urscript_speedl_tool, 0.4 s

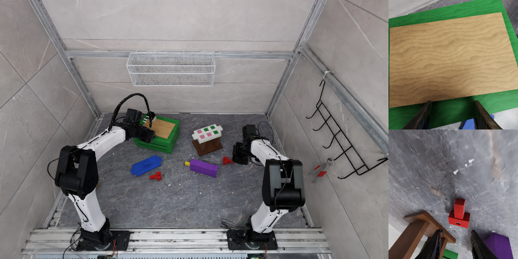R 220 809 503, -20 93 31, -16 28 -95, 34. L -228 757 608, 27 81 53, 88 2 -48, 50. Camera 877, 1 76 65, 100 -1 0

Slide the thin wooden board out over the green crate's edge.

speedl(in_tool([0.000, 0.000, 0.000, 0.00, 0.00, 0.00]), a=5) # right
rq_move(161) # right
speedl(in_tool([0.083, -0.015, 0.076, 0.11, 0.00, -0.12]), a=5) # left
rq_move(116) # left
